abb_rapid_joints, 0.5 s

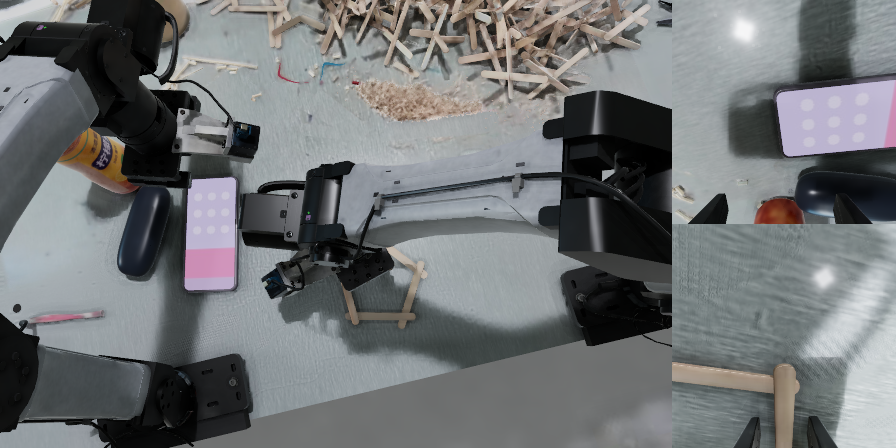R joints 70 116 77 -52 0 -34, 126 32 13, 0 -1 -100, 97 24 0, 29. L joints -20 98 72 -65 0 89, 282 210 97, -1 1 -100, -95 32 1, 62. Camera 11 6 707, 22 6 -97, -23 -97 -11
T_ROB_R: MoveAbsJ [69.6,116.4,77.4,-51.6,0.2,-34.4], vmax, fine, tool0;
T_ROB_R: g_MoveTo 28.9;
T_ROB_L: MoveAbsJ [-19.6,97.8,71.8,-64.7,-0.2,88.6], vmax, fine, tool0;
T_ROB_L: g_MoveTo 61.7;

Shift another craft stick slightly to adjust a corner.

T_ROB_R: MoveAbsJ [69.5,116.2,77.7,-52.0,0.2,-34.4], vmax, fine, tool0;
T_ROB_R: g_MoveTo 2.2;
T_ROB_L: g_MoveTo 60.9;
